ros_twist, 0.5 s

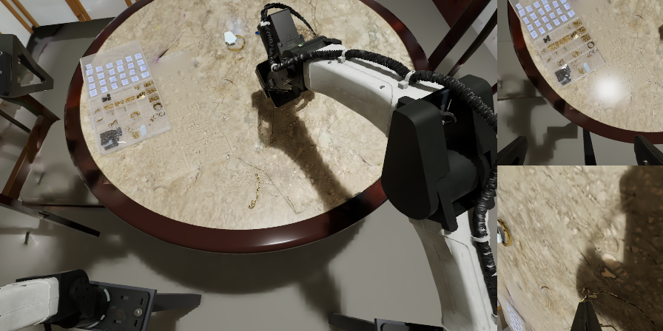R 525 23 45, 52 27 -81, -65 -49 -58, 1. L 274 356 305, 47 -1 -88, 1 -100 1, 94. Camera 53 -7 549, 44 10 -89, 11 -99 -6

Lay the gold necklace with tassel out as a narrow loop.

right_twist: {linear: {x: 0.046, y: -0.006, z: -0.007}, angular: {x: -0.01, y: -0.10, z: 0.08}}
right_gripper: {position: 0.000}
left_twist: {linear: {x: 0.000, y: 0.000, z: 0.000}, angular: {x: 0.00, y: 0.00, z: 0.00}}
left_gripper: {position: 0.094}
